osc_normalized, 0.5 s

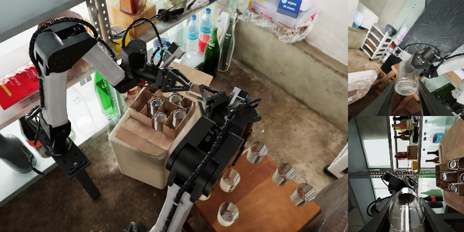R 402 0 284, 19 98 -1, -4 0 -100, 51. L 388 47 290, 38 -92 -1, -71 -30 64, 45. Camera -32 -327 960, 39 40 -83, 72 -69 0

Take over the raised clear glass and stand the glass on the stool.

[0.003, -0.005, -0.005, -0.007, 0.005, -0.016, 0.82, -0.008, 0.000, -0.007, 0.010, -0.009, 0.001, -0.28]
